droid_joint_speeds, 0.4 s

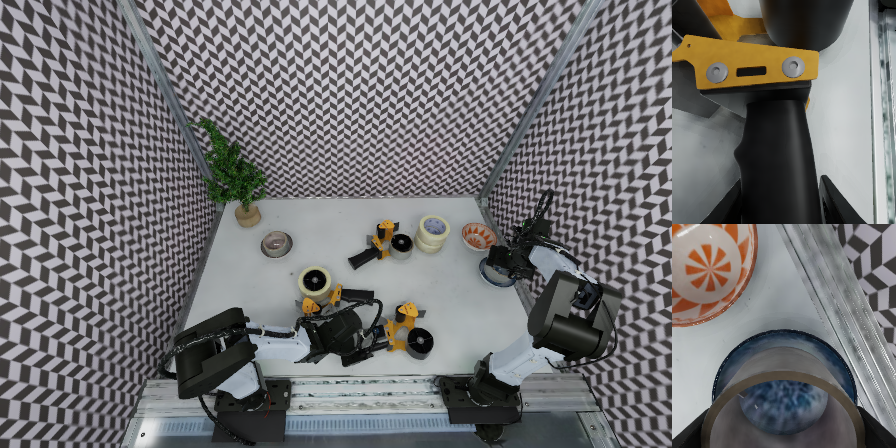R joints -26 95 65 -37 -1 0, 343 -472 89, 35 -17 -92, -43 -90 0, 86. L joints -65 84 27 9 11 13, 114 -11 29, 10 -67 -73, -99 -14 0, 47. Camera -115 77 881, 63 0 -78, -1 -100 -1

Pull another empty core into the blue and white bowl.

[0.00, 0.00, -0.02, 0.03, 0.01, 0.01, 0.13, 0.00, 0.00, 0.00, 0.00, 0.00, 0.00, 0.54]
